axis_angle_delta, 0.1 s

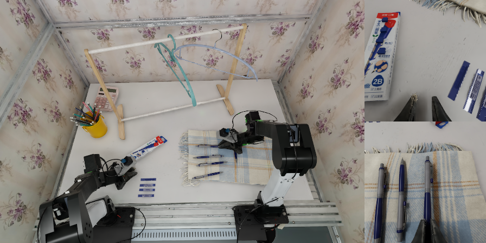R 295 -173 48, 3 78 -62, 100 -5 -1, 8. L 183 228 31, 42 -66 -63, -84 -54 1, 21. Camera -129 -7 923, 54 1 -84, -1 -100 -2

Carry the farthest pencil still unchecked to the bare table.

right position: -2.4 5.7 1.8; rotation: 0.87 -0.35 0.33 2.8; gripper: 0.0
left position: 0.0 0.0 0.0; rotation: -0.29 0.95 -0.07 0.1; gripper: 2.2
